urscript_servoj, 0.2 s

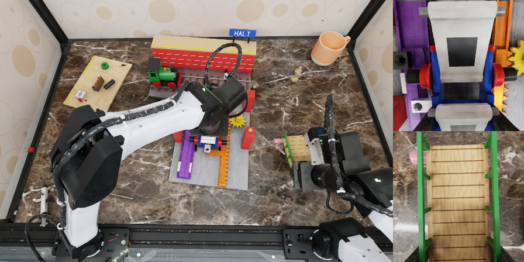R joints 13 46 28 -48 3 8, 179 -274 69, 37 4 -93, 7 -100 -2, 67. L joints -49 119 92 -51 -11 -43, 313 -14 60, 26 -3 -96, -10 -99 0, 59. Camera -3 5 702, 43 3 -90, 1 -100 -3
servoj([0.2248, 0.8086, 0.4838, -0.8461, 0.0577, 0.1393]) # right
rq_move(72) # right
servoj([-0.8637, 2.0824, 1.6047, -0.8831, -0.1873, -0.7463]) # left
rq_move(93) # left

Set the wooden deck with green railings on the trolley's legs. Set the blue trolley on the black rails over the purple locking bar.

servoj([0.2217, 0.7998, 0.4901, -0.8225, 0.0729, 0.1307]) # right
rq_move(184) # right
servoj([-0.8638, 2.0820, 1.5882, -0.8597, -0.1930, -0.7358]) # left
rq_move(204) # left
